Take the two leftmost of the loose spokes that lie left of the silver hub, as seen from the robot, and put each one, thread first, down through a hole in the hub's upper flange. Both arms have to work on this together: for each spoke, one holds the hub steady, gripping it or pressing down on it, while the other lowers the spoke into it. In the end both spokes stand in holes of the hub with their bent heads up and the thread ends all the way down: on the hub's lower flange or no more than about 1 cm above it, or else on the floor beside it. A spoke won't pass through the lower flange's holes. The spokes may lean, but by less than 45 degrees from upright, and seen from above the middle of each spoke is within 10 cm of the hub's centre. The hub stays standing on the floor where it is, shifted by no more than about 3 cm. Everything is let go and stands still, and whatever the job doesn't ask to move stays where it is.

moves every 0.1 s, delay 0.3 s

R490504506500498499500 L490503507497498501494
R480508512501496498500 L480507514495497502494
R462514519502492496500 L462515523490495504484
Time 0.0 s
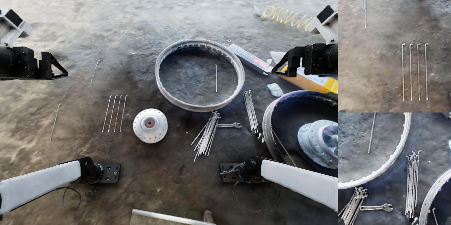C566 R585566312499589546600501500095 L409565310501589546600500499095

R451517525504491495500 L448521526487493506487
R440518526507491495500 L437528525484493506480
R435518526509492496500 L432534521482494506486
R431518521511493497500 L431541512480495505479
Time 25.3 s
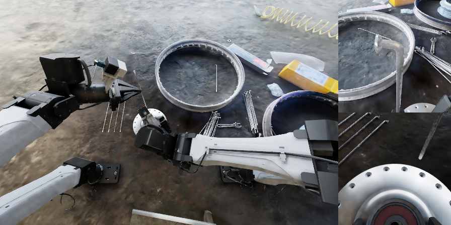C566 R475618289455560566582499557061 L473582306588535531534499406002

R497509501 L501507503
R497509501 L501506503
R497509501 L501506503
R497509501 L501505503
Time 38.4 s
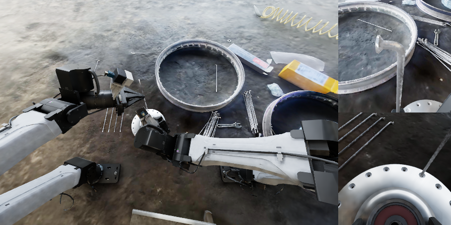C566 R473618289453560565580499560061 L473591306586538532536499407002

R503509502498502498490 L506474496504504494498
R503509502498502498490 L506474497504504494498
R503509503498502498490 L506474497504504494498
R503509503498502498490 L506474497504504494498
R503509502498502498490 L506474497504504494498
R503509502499502498490 L506474497503504494498
R503509502498502498490 L505476497503504494498
R503509502499502498490 L504480501506503496498
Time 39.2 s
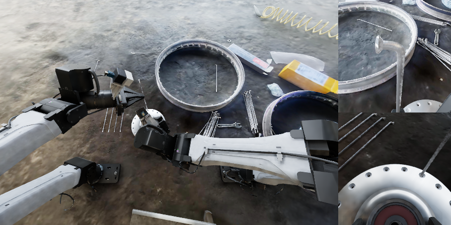C566 R473618289452560565580499560061 L473591306586538533536499407002

R503509502 L503484504507502497498
R503509502499502498490 L503485506508502498498
R503509502498502498490 L503484507509501498498
R503509502498502498490 L503484507509501498498
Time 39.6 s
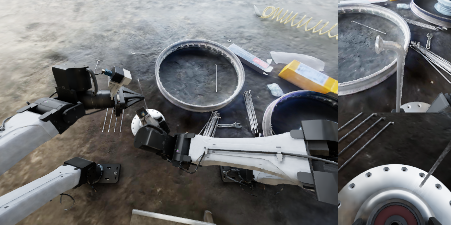C566 R473618289452560565580499560061 L474589303588537529533493406002

R503509502499502498490 L503484508510501498498
R503509502 L503484508510501498498
R503509502 L503484508510501498498
R503509502 L503484508510501498498
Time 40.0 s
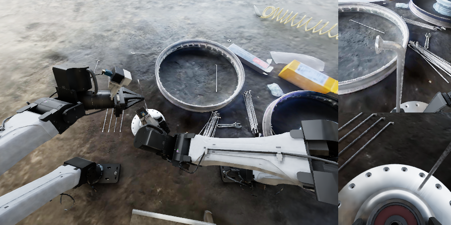C566 R473618289453560565580499560061 L474589303588537528533492406002

R503509502 L503484509510501498498
R503509502 L502484509510501498498
R503509502 L502484508510501498498
R503509502 L503486508509501498498
R503509502 L502490507509501498498
R503509502 L501493507509501498498
R503509502 L500496507509501498498
R503509502 L500500506508501499498
R503509502 L499504506507500499498
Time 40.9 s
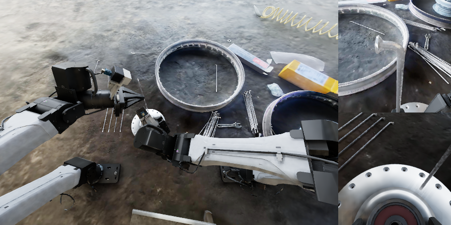C566 R473618289453560565580499560061 L474588303589536528533493406002

R503509502 L498506506507500499498
R503509502 L498504506507500499498
R503509502 L499501507507500499498
R503509502 L500498507507501499498
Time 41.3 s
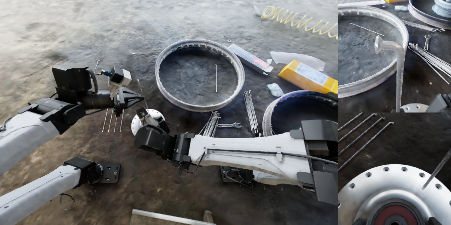C566 R473618289453560565580499560061 L474589303589535528532494405002

R503509502 L500498507507501500498
R503509502 L499499506507500500498
R503509502 L499499506507500500498
R503509502 L499499507507500500498
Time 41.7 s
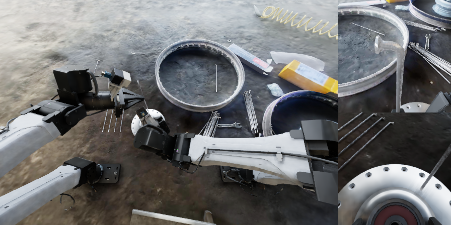C566 R473618289453560565580499560061 L474590303589535528532494405002

R503509502 L499499506506500500498
R503509502 L499499506506500500498
R503509502 L500499506507500500498
R504509502 L500499506506500500498
R503509502 L500499506507500500498
R503509502 L499499506507500500498
R503509502 L499499506506500500498
R503509502 L499499509506500500498
R504509502 L498499512506500500498
R503509502 L498498512507500500498
R503509502 L499497511507501500498
R503509502 L500494509508501499498
R503509502 L500494509508501499498
R503509502 L500494509508500500498
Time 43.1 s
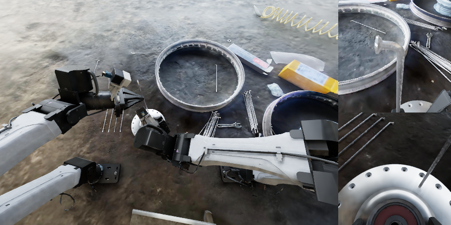C566 R473618289453560565580499560061 L473591304589536528533493406002

R503509502 L500494509508500500498
R503509502 L500494509508500500498
R503509502 L500494509508500500498
R503509502 L500494509508500500498
R503509502 L500494509508500500498
R503509502 L500494508507500500498
R504509502 L500495506505500500498
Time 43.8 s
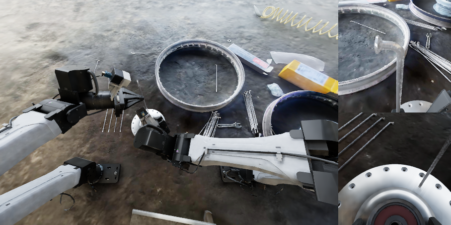C566 R473618289453560565580499560061 L473591304589535528532493406002

R504509502 L500496504504500500498
R503509502 L500496504
R503509502 L500497503
R503509502 L500497503
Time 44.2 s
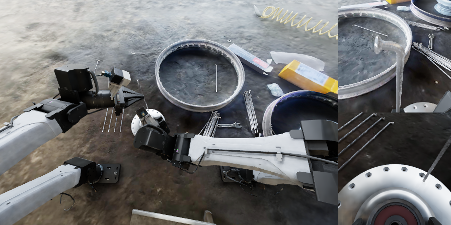C566 R473618289453560565580499560061 L473590305589534529532498405002

R504509502 L500497503
R504509502 L500498503
R503509502 L500498503
R503509502 L500497503
R504509502 L500497502
R503509502 L500497502
R503509502 L500498502
R503509502 L500498502
R503509502 L500498502
R503509502 L500499500
R504509502 L500500498
R503509502 L500502495
R504509502 L500503493
R503509502 L500504493
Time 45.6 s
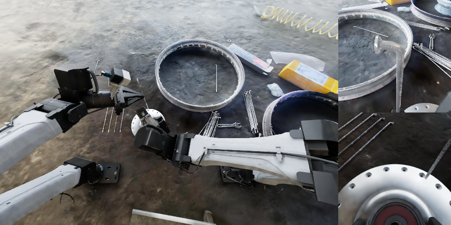C566 R473618289453560565580499559061 L473590305590533529532499405002

R504509502 L499505494
R503509502 L499505496
R503509502 L499505496
R504509502 L500505496
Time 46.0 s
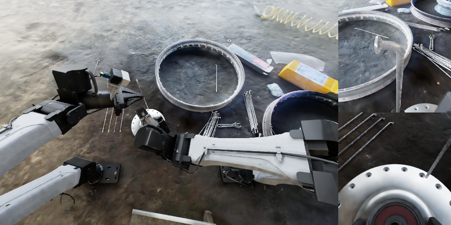C566 R473618289453560565580499559061 L473589305590533530532500405002

R503509502 L500505496
R503509502 L500505496
R503509502 L499505496
R504509502 L499505496
R503509502 L499504497
R503509502 L500503498
R503509502 L500504498
R504509502 L500503499
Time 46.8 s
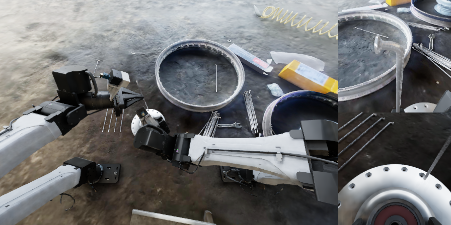C566 R473618289453560565580499559061 L473590304590533530532500405002

R504509502 L500502499
R503509502 L500502499
R503509502 L500502499
R504509502 L500502499
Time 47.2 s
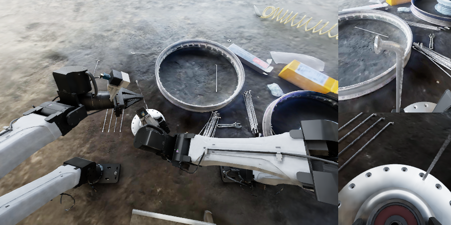C566 R473618289453560565580499559061 L473590304589533530532500405002

R504509502 L500502499
R503509502 L500502499
R503509502
R504509502
R504509502
R504509502
R503509502
R503509502 L501501501
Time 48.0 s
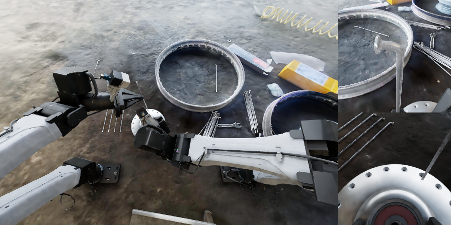C566 R473618289453560565580499559061 L473590304589533531533500405002

R503509502 L502501504
R503509502 L502501504
R504509502 L502502504
R504509502 L502503503
R503509502 L501503503
R503509502 L501505503
R504509502 L501506503
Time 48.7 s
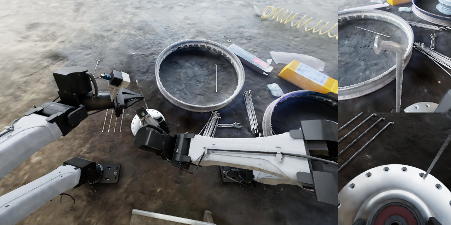C566 R473618289453560565580499559061 L473590305589533531533501405002

R503509502 L501508503
R503509502 L500510503
R504509502 L500508502
R504509502 L500507502
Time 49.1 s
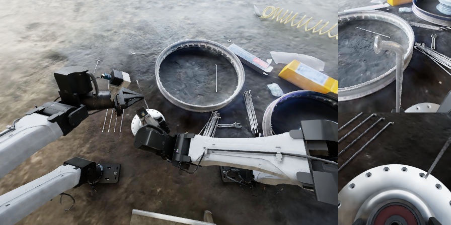C566 R473618289453560565580499559061 L473591305589532531533501405002

R503509502 L500507501
R504509502 L500507501
R503509502 L500507501
R503509502 L500508501
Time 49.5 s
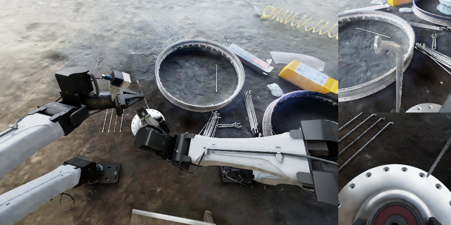C566 R473618289453560565580499559061 L473591305589532531532502405002

R504509502 L500508501
R503509502 L500507500
R503509502 L499507500497500501498
R503509502 L499507500497500501498
R503509502 L499507500497500501498
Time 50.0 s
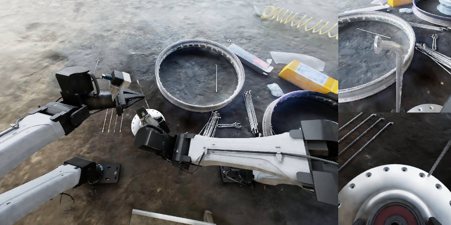C566 R473618289453560565581499559061 L473591306590531531532502405002

R503509502 L499507499497500501498
R503509502 L499507499497500501498
R504509502 L500503500497500501498
R504509502 L500499501497500501498
R503509502 L500494502497500501498
R503509502 L501490503497500501498
R504509502 L501488503
R503509502 L501487502
R503509502 L501487501
R503509502 L501487500
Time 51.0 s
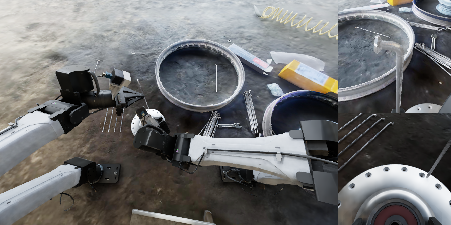C566 R473618289453560565581499559061 L473590306589533531532500405002

R503509502 L501485499
R504509502 L501484499
R503509502 L501485499
R503509502 L501486499
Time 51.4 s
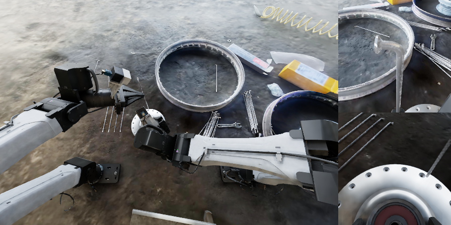C566 R473618289453559565581499559061 L473589306589534530532498405002

R504509502 L501487500
R503509502 L501487500
R503509502 L501487501
R504509502 L501487501503500499498
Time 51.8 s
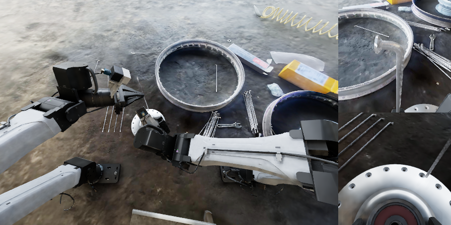C566 R473618289453559565581499559061 L473589306589534530532498405002

R504509502 L501487501503500499498
R503509502 L501487501503500499498
R503509502 L501487501503500499498
R504509502 L501487501503500499498
R503509502 L501488501
R503509502 L501492500
R503509502 L500498500
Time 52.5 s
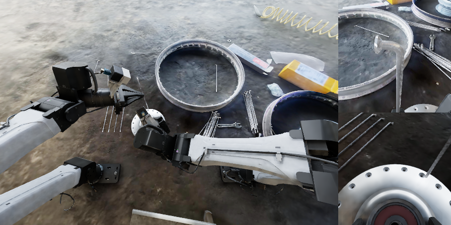C566 R473618289453559565581499559061 L473588306589534530533498405002

R504509502
R503509502
R503509502 L499503498
R503509502 L499506496
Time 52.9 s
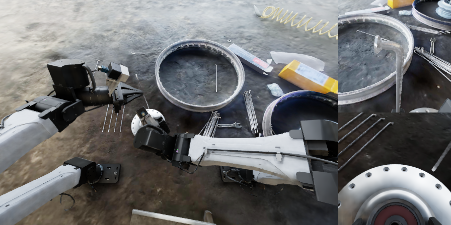C566 R473618289453559565581499559061 L474585306589533531533500405002

R504509502 L499506496
R504509502 L498509495
R503509502 L498513494
R504509502 L498513495
R504509502 L498513498
R503509502 L499512501
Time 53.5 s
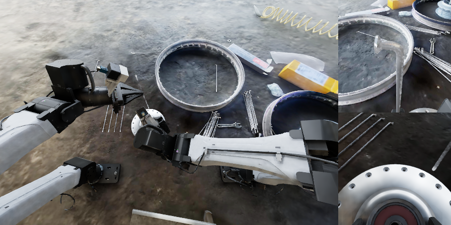C566 R473618289453559565581499559061 L473585305589532531533501405002

R503509502 L499511501
R503509502 L499510501
R504509502 L499509501
R504509502 L499509501
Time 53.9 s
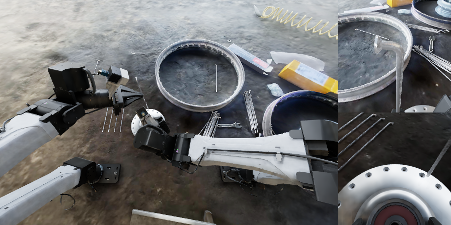C566 R473618289453559565581499559061 L473587304589533531533500405002

R504509502 L498510501
R503509502 L498510500
R504509502 L499510500
R504509502 L499510500
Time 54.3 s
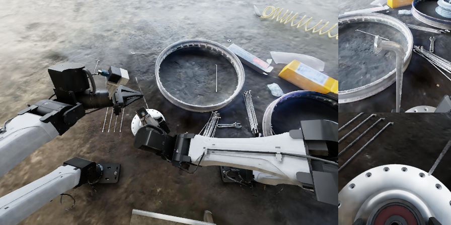C566 R473618289453559565581499559061 L473587304589532531533501405002

R504509502 L499510500
R504509502 L499510500
R503509502 L498510500
R503509502 L498510500
R504509502 L499510500
R503509502 L498508498
R503509502 L497505497
R504509502 L497508499
R504509502 L498510500
R504509502 L498510500
R503509502 L498510499
R504509502 L498510499
R504509502 L499510499
R504509502 L499510499
R504509502 L499510499
R503509502 L498510500
R503509502 L498510500
R504509502 L499508500
R504509502 L499506500
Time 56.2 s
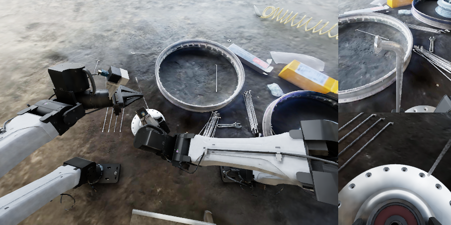C566 R473618289453559565581499559061 L473587304589532531533501405002

R503509502 L499506500
R504509502 L499506500
R504509502 L499506500
R503509502 L499506500
R504509502 L499506500
R504509502 L499505500
R504509502 L499502500
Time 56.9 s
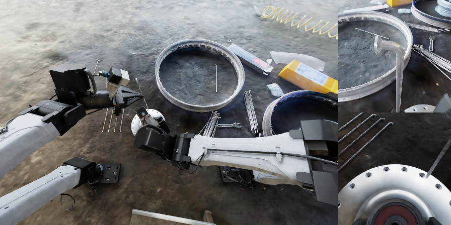C566 R473618289453559565581499559061 L473588304589533531533500405002

R504509502
R504509502
R503509502
R504509502 L498501500
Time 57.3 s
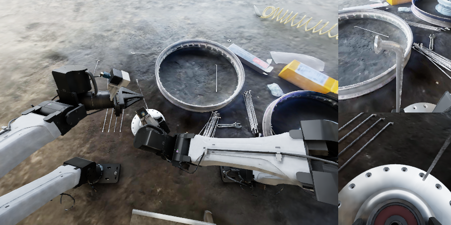C566 R473618289453559565581499559061 L473589304589533530533499405002

R504509502 L497502501
R503509502 L497502501
R504509502
R504509502
R503509502
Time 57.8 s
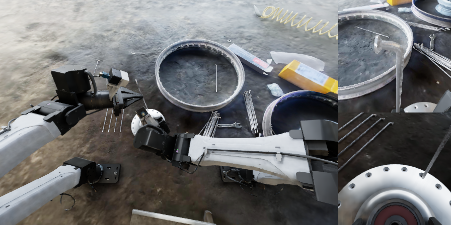C566 R473618289453559565581499559061 L472589305589533531533500405002

R504509502
R504509502
R504509502
R504509502
R503509502
R504509502
R504509502
R504509502
R504509502
R504509502
R504509502 L498501499
R504509502 L498502500
R504509502 L499503501
R504509502 L500503501
R504509502 L500503501
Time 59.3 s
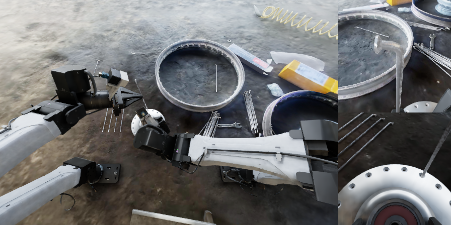C566 R473618289453559565581499559061 L472590305589533530532500405002

R504509502 L500503501
R504509502 L500504501
R504509502 L500505502
R504509502 L500507502
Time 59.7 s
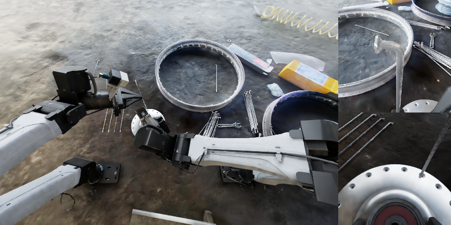C566 R473618289453559565581499559061 L472591305589533530532499405002

R503509502 L500507502
R504509502 L500507501
R503509502 L500504501
R503509502 L500502501
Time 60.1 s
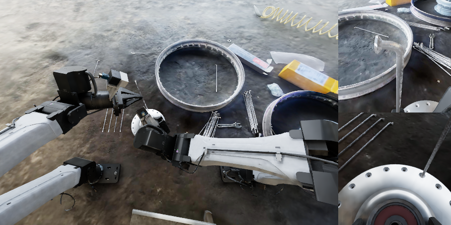C566 R473618289453559565581500559061 L472591305590532529531500405002

R503509502
R504509502
R504509502
R504509502
R504509502
R504509502
R504509502
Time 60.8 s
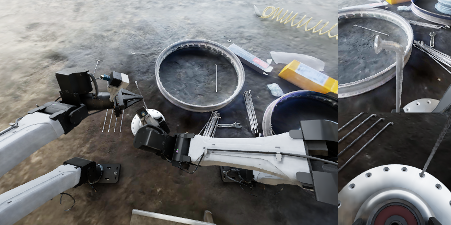C566 R473618289453559565581500559061 L472593305590533530531500405002

R504509502
R504509502
R504509502 L499506502
R504509502 L499512502
R504509502 L500515501
R504509502 L500514500
R504509502498501498490 L500510500
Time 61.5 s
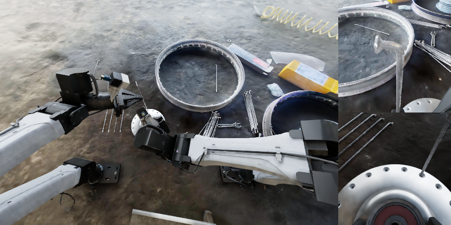C566 R473618289453559565581500559061 L471594305590533530532500405002

R504509502 L500509501
R504509502498501498490 L500509500
R504509502498501498490 L500506500
R504509502 L500506500
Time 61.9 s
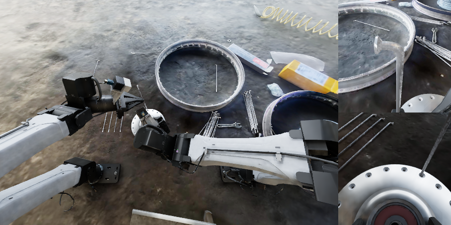C566 R473618289453559565581499559061 L471598305589533530532499405002

R504509502 L500507500
R504509502 L500506500
R504509502 L500504499
R504509502 L500501499
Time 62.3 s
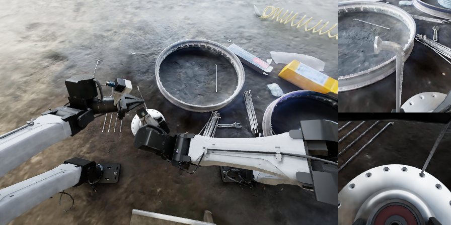C566 R473618289453559565581499559061 L471600306589533530532499405002

R504509502
R504509502498501498490
R504509502
R504509502
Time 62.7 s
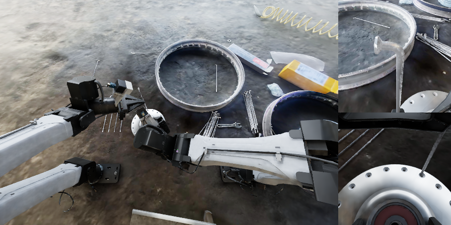C566 R473618289453559565581499559061 L471601306589533530532499405002

R504509502
R504509502498501498490
R503508502
R504509502
R504509502498501498490
R504509502
R504509502
R504509502 L500500500500501500528
R504509502 L500500500500501500528
R504509502 L500500500500501500520
R504509502
R504509502
R504509502
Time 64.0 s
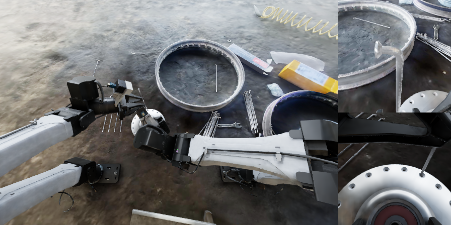C566 R473618289453559565581499559061 L471601306589533530532500405029

R504509502 L489501502499500503500
R504509502 L477504505499500506500
R504509502 L459499518495497510500
R504509502 L449494526492495512500
